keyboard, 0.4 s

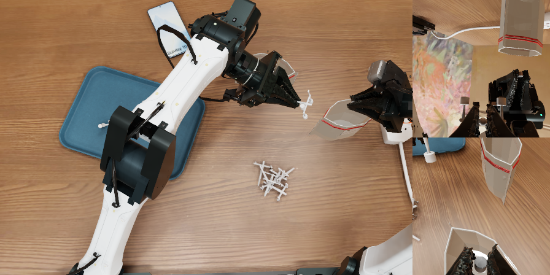R 307 745 329, -72 62 30, 42 5 91, 8. L 172 718 321, 84 41 -37, 39 4 92, 4. Camera 900, 0 95 32, 100 0 0

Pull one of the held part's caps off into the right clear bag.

R> d9 f10 s1 x8 L> x4
